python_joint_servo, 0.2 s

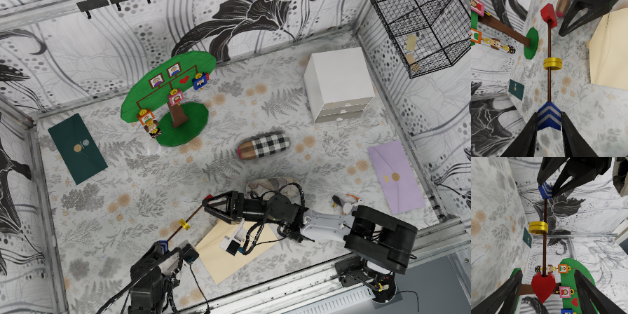R joints 49 104 40 65 -18 -87, 274 89 183, 39 92 2, 3 -3 100, 76. L joints -24 38 43 -52 -4 50, 204 232 190, 67 -19 -72, -72 -38 -58, 31. Camera 116 69 1112, 27 -9 -96, -31 -95 0
right.servo_j([0.854, 1.817, 0.702, 1.136, -0.321, -1.526])
right.gripper.move(0.076)
left.servo_j([-0.417, 0.665, 0.756, -0.899, -0.068, 0.872])
left.gripper.move(0.031)

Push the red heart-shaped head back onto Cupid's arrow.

right.servo_j([0.833, 1.813, 0.695, 1.112, -0.357, -1.529])
left.servo_j([-0.435, 0.673, 0.763, -0.900, -0.084, 0.855])
left.gripper.move(0.000)
